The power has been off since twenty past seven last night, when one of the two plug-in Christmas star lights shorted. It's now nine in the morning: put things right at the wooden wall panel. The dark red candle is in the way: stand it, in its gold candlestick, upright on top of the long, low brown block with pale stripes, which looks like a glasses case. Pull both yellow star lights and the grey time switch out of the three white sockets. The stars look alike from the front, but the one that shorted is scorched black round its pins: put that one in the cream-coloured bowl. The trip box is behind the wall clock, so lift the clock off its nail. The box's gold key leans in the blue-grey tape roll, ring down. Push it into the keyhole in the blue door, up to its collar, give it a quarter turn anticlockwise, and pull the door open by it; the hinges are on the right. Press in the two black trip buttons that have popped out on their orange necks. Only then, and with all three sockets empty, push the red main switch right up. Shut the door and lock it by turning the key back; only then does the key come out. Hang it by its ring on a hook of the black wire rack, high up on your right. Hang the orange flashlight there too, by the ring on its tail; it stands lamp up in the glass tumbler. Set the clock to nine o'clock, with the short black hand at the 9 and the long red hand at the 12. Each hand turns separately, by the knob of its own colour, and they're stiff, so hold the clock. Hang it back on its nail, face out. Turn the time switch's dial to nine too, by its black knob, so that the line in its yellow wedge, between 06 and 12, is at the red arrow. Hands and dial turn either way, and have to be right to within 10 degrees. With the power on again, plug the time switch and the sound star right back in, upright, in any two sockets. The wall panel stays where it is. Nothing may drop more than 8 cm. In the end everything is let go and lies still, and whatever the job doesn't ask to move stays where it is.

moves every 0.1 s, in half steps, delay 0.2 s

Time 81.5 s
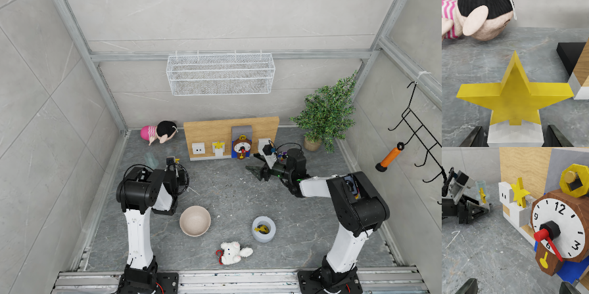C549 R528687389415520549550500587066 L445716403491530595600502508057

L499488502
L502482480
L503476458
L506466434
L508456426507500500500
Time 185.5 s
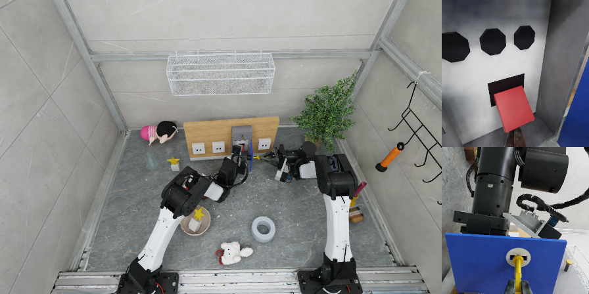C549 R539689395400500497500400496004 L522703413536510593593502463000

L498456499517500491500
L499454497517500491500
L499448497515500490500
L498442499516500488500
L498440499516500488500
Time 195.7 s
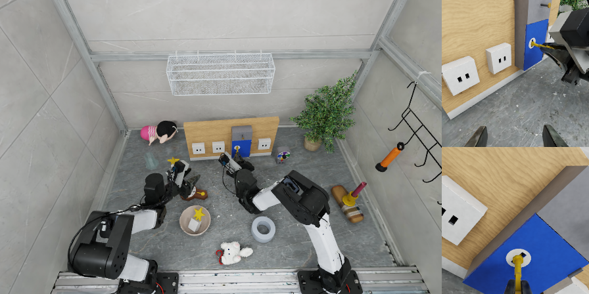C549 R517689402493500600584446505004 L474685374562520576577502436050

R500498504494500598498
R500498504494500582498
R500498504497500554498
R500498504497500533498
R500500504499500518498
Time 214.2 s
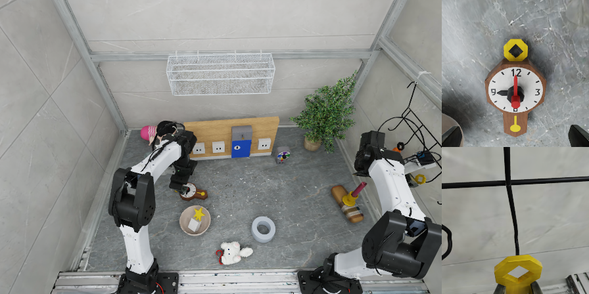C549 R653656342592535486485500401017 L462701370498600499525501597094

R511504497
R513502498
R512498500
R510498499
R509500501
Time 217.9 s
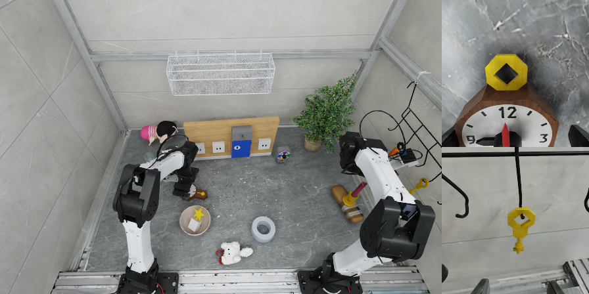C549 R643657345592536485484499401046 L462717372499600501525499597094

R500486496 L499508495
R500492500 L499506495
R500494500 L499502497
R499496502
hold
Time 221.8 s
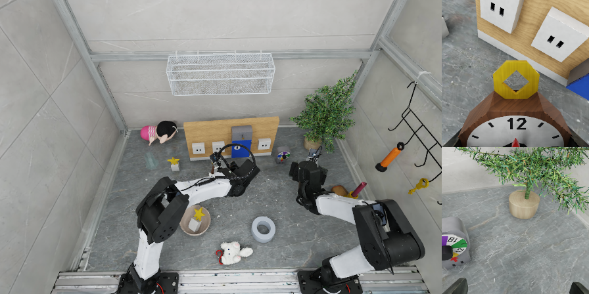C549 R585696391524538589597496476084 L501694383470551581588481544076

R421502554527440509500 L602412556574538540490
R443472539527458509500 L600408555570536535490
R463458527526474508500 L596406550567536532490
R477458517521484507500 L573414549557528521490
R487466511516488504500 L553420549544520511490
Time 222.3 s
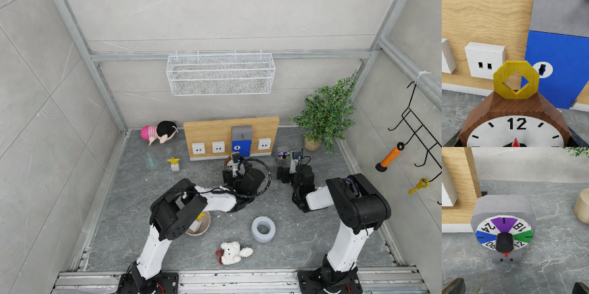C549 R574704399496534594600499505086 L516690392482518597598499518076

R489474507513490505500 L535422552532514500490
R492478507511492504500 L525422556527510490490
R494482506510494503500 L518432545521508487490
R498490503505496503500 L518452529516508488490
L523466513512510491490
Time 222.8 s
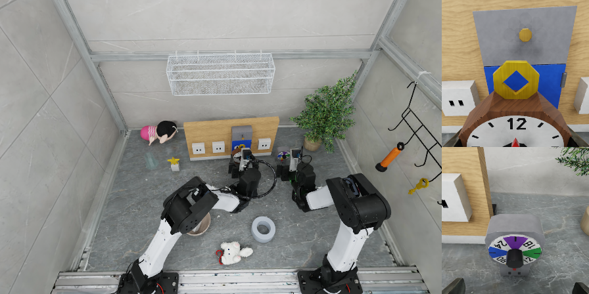C549 R572700400492528596600500508086 L519685399487503599599505513076

L524468511512510491490
R500504500 L524468511513508489490
R501504498 L525468509513508489490
L521470507510508490490
L513474505509506492490
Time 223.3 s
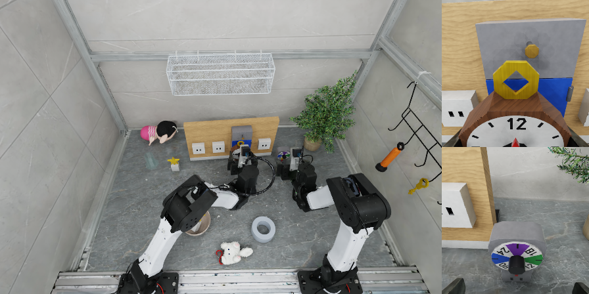C549 R572699400490526596600501510087 L520684401488502599599505512076

L505482503506502494490
L503488502
L502496501
hold
L498506499
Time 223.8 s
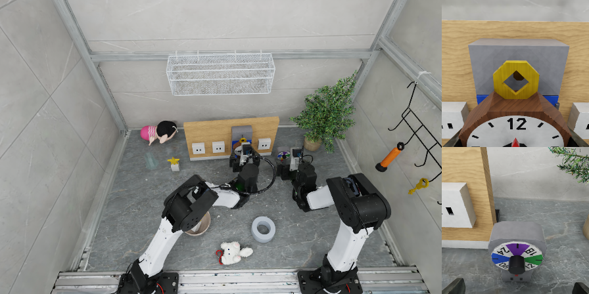C549 R572699400490526596600501510087 L522680402491498600600500509076

L498506499
L498504499
L498504499
L498504499
L498504499
L498504499
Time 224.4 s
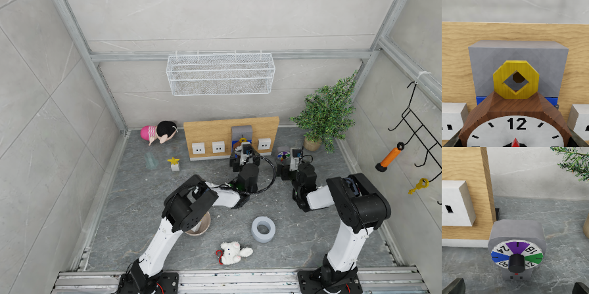C549 R572700400490527596600501510087 L522680402491498600600500509076

L498504499
L498504499
L500504500
hold
hold
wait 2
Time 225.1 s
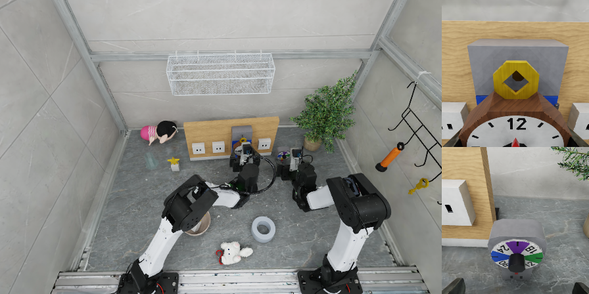C549 R572700400490527596600501510087 L522681402491498600600501509076

L501502503
L503502506
L503502506
L501498505
L500494504
L500490504
L500490504
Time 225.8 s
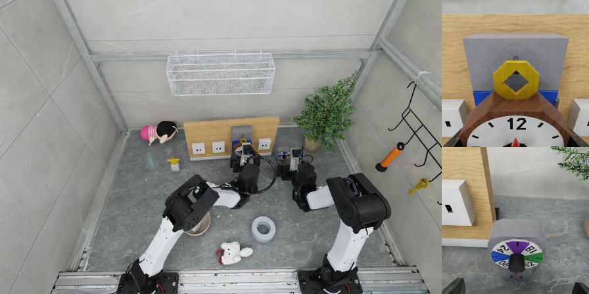C549 R572700400490527596600501510087 L522682402491499600600502509076

L501490503
L499492502
L500496500
hold
L500496500
L499496502
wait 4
L499498502
L498496503
L498496503
L499496502
hold
hold
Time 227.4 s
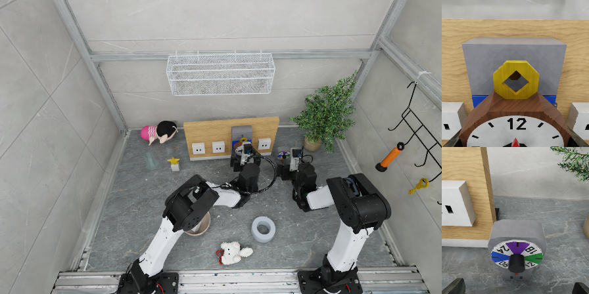C549 R572700400490527596600501510087 L522681402491499600600501509076

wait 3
L498498503
L497496505
L500496504
L501496503
L502496501
hold
hold
L502498501
L501498505
L500498507
L499500509
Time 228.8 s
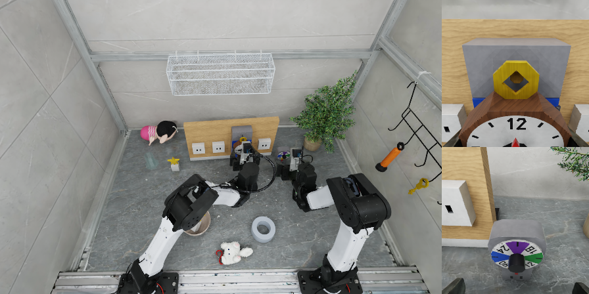C549 R572700400490527596600501510087 L522681403491499600600501509076

L499504509
L499506509
L500506512
L500500500
hold
hold
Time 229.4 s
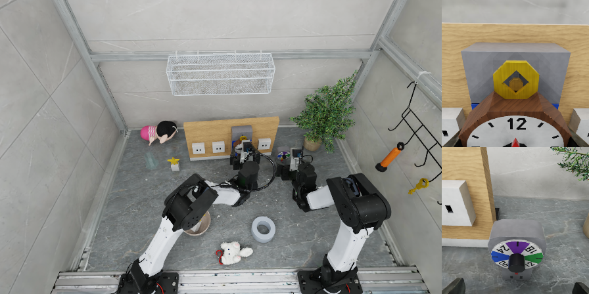C549 R572700400490527596600501510087 L522680404491498600600500509076

hold
L502502485
L502504469
L502506460
L499506453
L499490469
L494476490506498494490
L489472507507496492490
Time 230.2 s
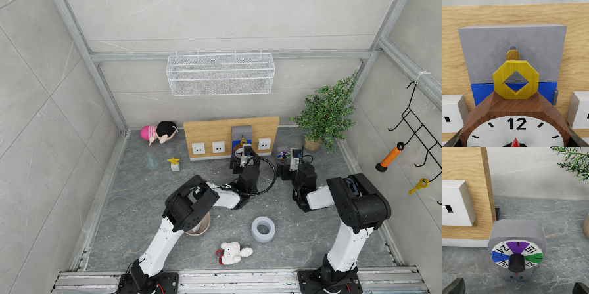C549 R572700400490527596600501510087 L523684400493501600600504507076

L489472515506498494490
L490472513506498494490
L492476509506498494490
L497482501503498495490
L502482497
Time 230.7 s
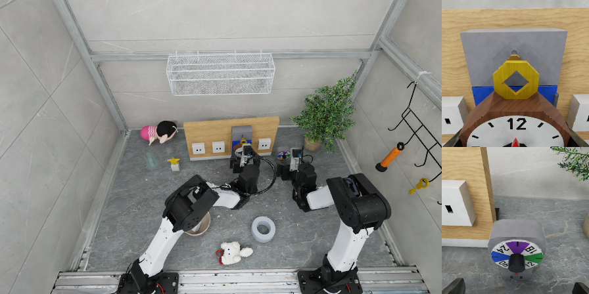C549 R572700400490527596600501510087 L522683402491500600600503509076

L502484497
L502484497
L499486497
L499486497
L498488499
L498488499
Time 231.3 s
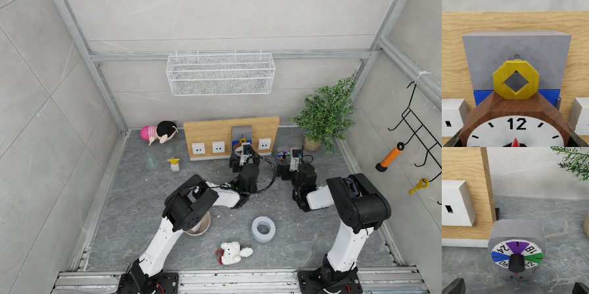C549 R572700400490527596600501510087 L522683402491500600600502509076

L498488499
L498492499
hold
hold
hold
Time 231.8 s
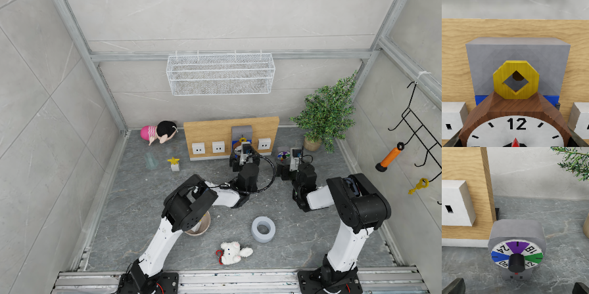C549 R572700400490527596600501510087 L522681402491499600600501509076

hold
L501502503
L502502504
L502502504
L502504504
L502508501
L502510501
L502510501
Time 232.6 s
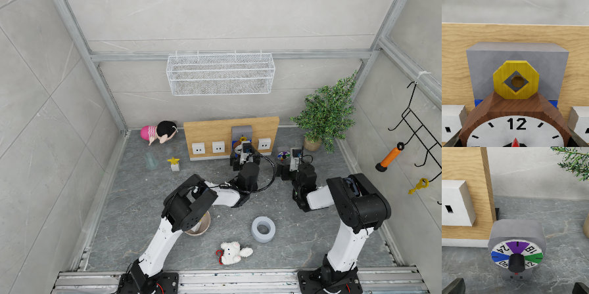C549 R572700400490527596600501510087 L522679402491498600600500509076

L502510501
L502510501
L502510501
L502510501
L502510501
L502510501
L500510500
L500510500
L500510500
L500508500
L500508500
L500508500
L500506500
L500504500
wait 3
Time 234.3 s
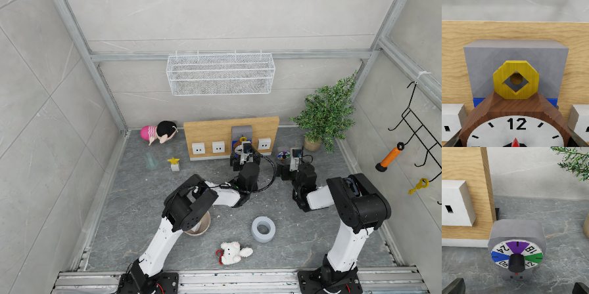C549 R572700400490527596600501510087 L522680402491499600600500509076

L501502503
L499504506
L500504504
hold
L501494503
L501492503
L501492503
L501494503
L499496502
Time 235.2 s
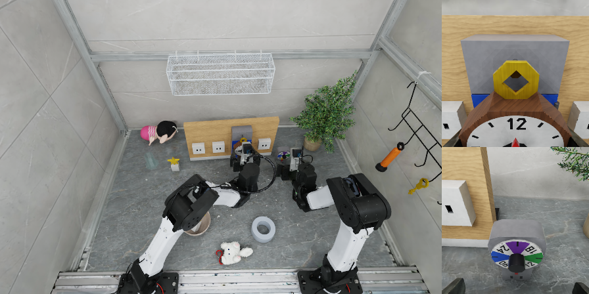C549 R572700400490527596600501510087 L522681403491499600600501509076

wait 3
L498498503
L497498505
L498498503
hold
hold
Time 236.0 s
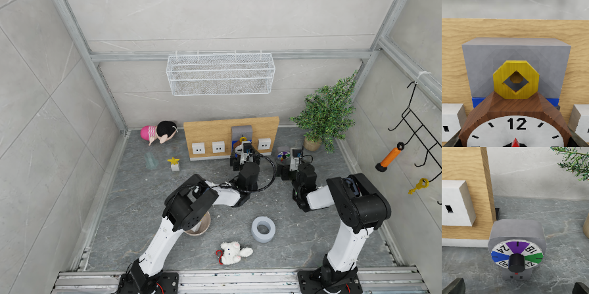C549 R572700400490527596600501510087 L522681403490499600600500510076

hold
hold
hold
L504500500
hold
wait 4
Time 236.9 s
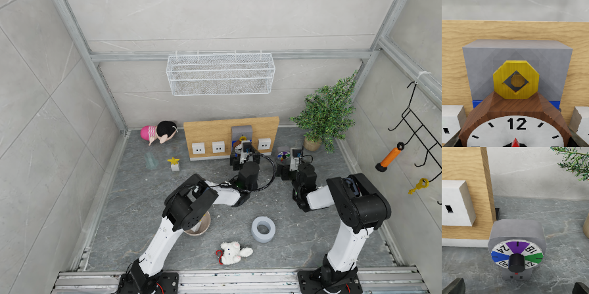C549 R572700400490527596600501510087 L522681404491499600600500509076

L501502503
L500502504
L500502507
L499502509
L497502510
L495502509
L495502509
L497502510
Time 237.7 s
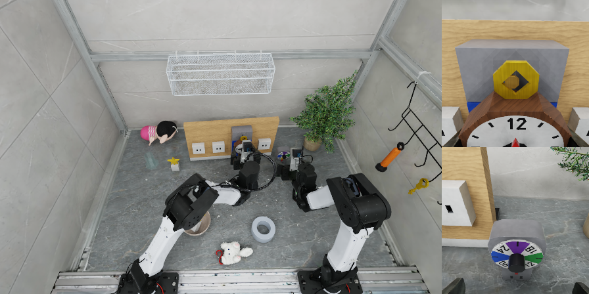C549 R572700400490527596600501510087 L523681405491499600600500509076

L496500507
L497502505
L495502504
L496500502
L496500502
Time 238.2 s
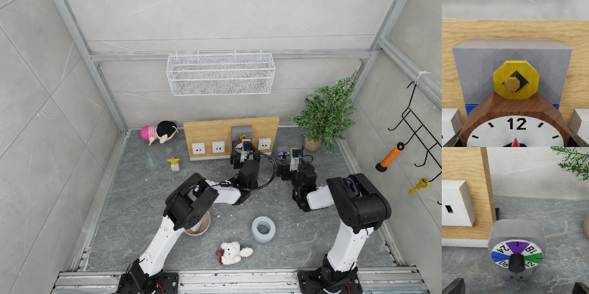C549 R572700400490527596600501510087 L523681406491499600600501509076

L496500502
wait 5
L497504505
L495506509
L495506509
L497502505
hold
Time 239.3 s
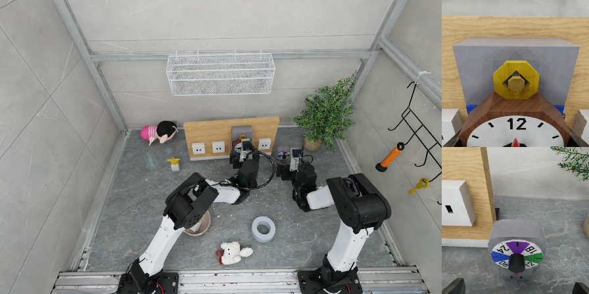C549 R572700400490527596600501510087 L522682407491499600600501509076

hold
hold
L500500500502500501519
L500500500502500501519
L500500500502500501514
L500506500
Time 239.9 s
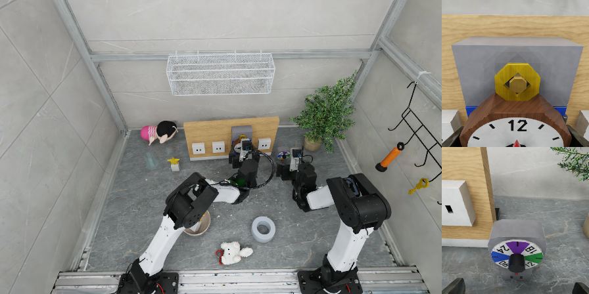C549 R572700400490527596600501510087 L522681407491498600600500509094

L501508498
L501508498
R498508520 L502506476
R494516538 L505506452
R492524558 L503508426
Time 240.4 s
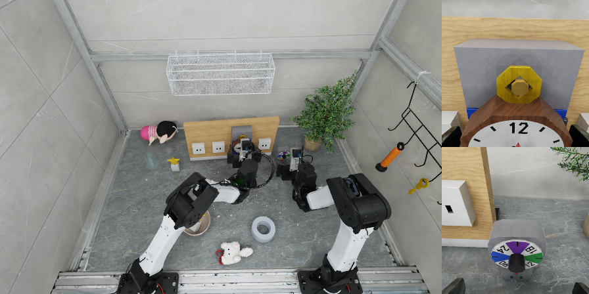C549 R572700400490527596600501510087 L522681407491498600600499509094

R492532569498502499500 L505498406
R496534567 L491474407500498496500
R498534564 L468452419503496490500
R502530540 L425448441500494488495
R504526521 L399456456497494489495
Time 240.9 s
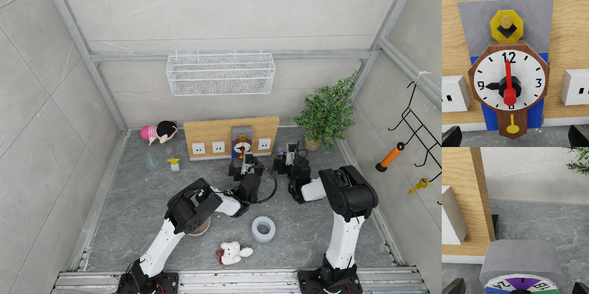C549 R570703412490526596600501510087 L523688392494502600600506506094

R505520507 L367466463493494489492
R503518506 L346472467490496490494
R503518506 L340488470486498492491
R503516506 L345502473483502493494
R502512504 L355532484482504495491
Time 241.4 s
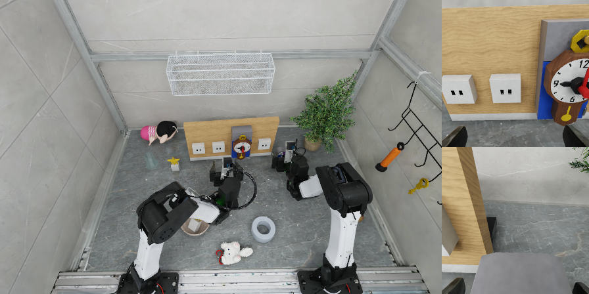C549 R570705414491526596600501509087 L496682385489507599599504511082

R502508501 L360556491480506495494
R500506500 L372580503479508497491
L383586511480510495494
L398582517486512492492
L409586522488514493495
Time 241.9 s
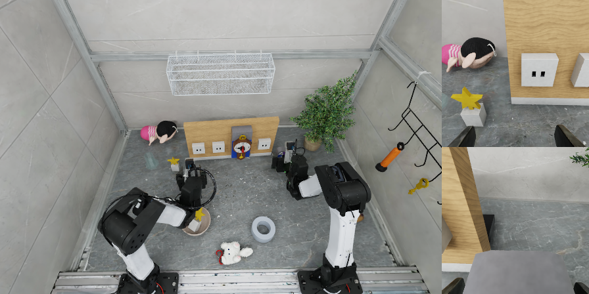C549 R570706415491527596600501509087 L462693385484521597599505515068

L431574516491514495494
L452550512496514495500
L485514505502514497500
L505496499505512499500
L514488496505510499500
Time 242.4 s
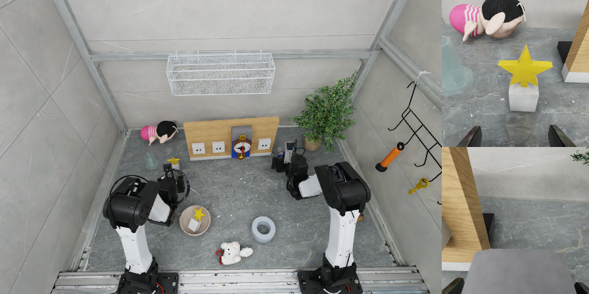C549 R570706415491528596600501509087 L443709389486531594599503514060

L510492494504506500500
L507496492
L503498490
L502500492
L501500494
